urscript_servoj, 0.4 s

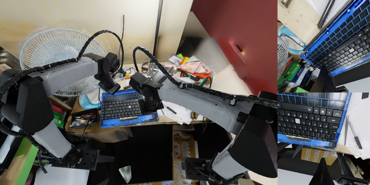R joints 51 107 84 -63 0 33, 230 -32 96, 5 5 -100, 31 -95 -3, 0. L joints -22 108 82 -61 0 11, 332 174 78, 4 -2 -100, -55 -83 -1, 0. Camera 17 -15 623, 51 7 -86, 7 -100 -4
servoj([0.8873, 1.8602, 1.4636, -1.1037, 0.0086, 0.5715]) # right
rq_move(255) # right
servoj([-0.3908, 1.8828, 1.4238, -1.0661, 0.0022, 0.1993]) # left
rq_move(255) # left

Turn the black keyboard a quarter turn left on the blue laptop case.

servoj([0.9110, 1.9564, 1.4672, -1.0698, -0.0046, 0.6010]) # right
servoj([-0.3996, 1.9539, 1.4363, -1.0433, 0.0067, 0.2111]) # left
